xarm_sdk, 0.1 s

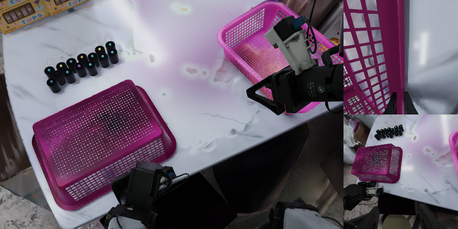R 238 -278 313, 64 32 -70, 10 -93 -34, 56. L 306 20 16, 63 -2 -77, -77 5 -63, 12. Camera 67 31 818, 38 -24 -89, -54 -84 0
right.set_servo_cartesian([238.2, -277.9, 313.2, -153.9, -38.8, -11.3])
right.set_gripper_position(514)
left.set_servo_cartesian([306.2, 20.0, 16.0, -140.7, 1.0, -93.0])
left.set_gripper_position(110)

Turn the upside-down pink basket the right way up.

right.set_servo_cartesian([238.2, -277.9, 313.2, -153.9, -38.9, -11.3])
right.set_gripper_position(508)
left.set_servo_cartesian([308.8, 21.4, 10.3, -142.5, 0.5, -93.0])
